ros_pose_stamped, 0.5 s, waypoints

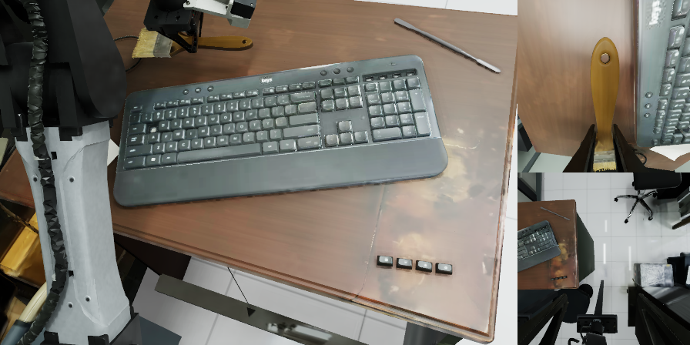R 275 -270 299, 46 1 -89, 0 -100 -2, 93. L 467 355 63, 5 2 -100, -98 -20 -5, 24. Camera 57 -1 550, 39 31 -87, 35 -92 -17
right_pose: {position: {x: 0.2749, y: -0.2699, z: 0.2995}, orientation: {x: -0.971, y: 0.002, z: -0.237, w: 0.008}}
right_gripper: {position: 0.0932}
left_pose: {position: {x: 0.4667, y: 0.3545, z: 0.0625}, orientation: {x: -0.774, y: 0.632, z: -0.011, w: 0.025}}
left_gripper: {position: 0.0236}

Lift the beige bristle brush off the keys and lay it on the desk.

right_pose: {position: {x: 0.2750, y: -0.2698, z: 0.2995}, orientation: {x: -0.971, y: 0.002, z: -0.237, w: 0.008}}
left_pose: {position: {x: 0.4667, y: 0.3579, z: 0.0252}, orientation: {x: -0.774, y: 0.634, z: -0.008, w: 0.015}}
left_gripper: {position: 0.0162}
